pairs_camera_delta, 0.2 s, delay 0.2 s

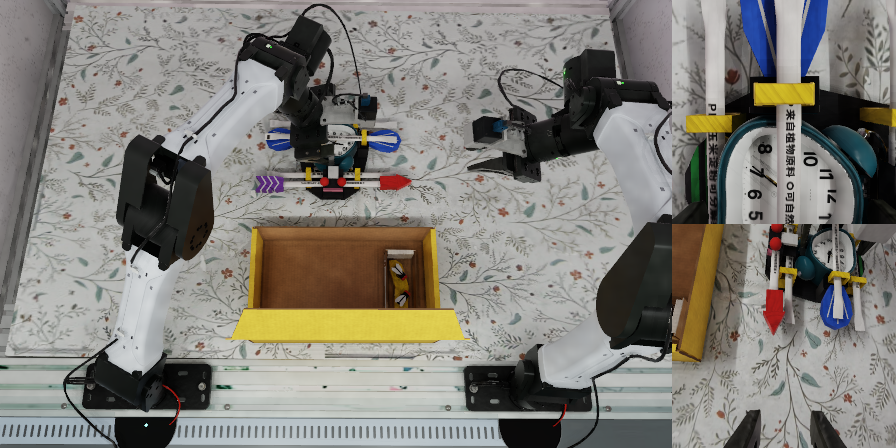R 218 -104 797, -70 12 70, -1 -99 16, 32. L -11 -153 905, 39 29 87, -2 95 -30, 84. Camera 867, 1 -31 -95

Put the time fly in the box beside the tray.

R: position x=+0 y=+0 z=+0 grip=-1 | L: position x=+2 y=+2 z=+2 rotation rx=-0.2 ry=+0.1 rz=-0.2 grip=+1
